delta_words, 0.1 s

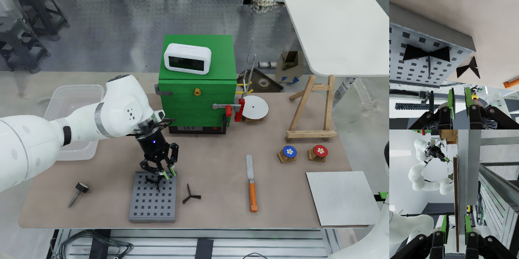R 647 865 288, -100 -1 -1, -1 100 -1, 28. L -92 761 332, 33 84 -44, 83 -4 55, 20. Camera 867, -1 83 56, 100 1 0

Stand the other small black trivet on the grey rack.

R right 0 tipaway 0 open 1 L right 22 down 15 away 3 tipaway 4 cw 7 tipleft 3 open 1
